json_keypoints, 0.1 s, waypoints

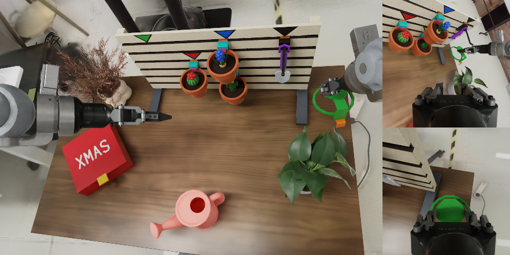R 573 -344 121, 36 9 -93, 18 -98 -2, 58. L 401 44 331, 27 -72 -64, -28 -70 66, 31. Camera 162 -186 857, 36 28 -89, 11 -96 -26
{"right": {"points": [529.8, -354.7, 231.9, 566.0, -305.8, 121.4, 580.0, -382.3, 119.6]}, "left": {"points": [368.6, 129.8, 407.9, 393.9, 26.0, 347.6, 408.0, 61.5, 314.0]}}

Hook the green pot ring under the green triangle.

{"right": {"points": [489.6, -336.7, 254.6, 537.0, -288.1, 153.8, 552.1, -322.3, 151.4]}, "left": {"points": [368.4, 129.8, 407.4, 393.9, 26.4, 346.7, 407.7, 61.1, 313.9]}}
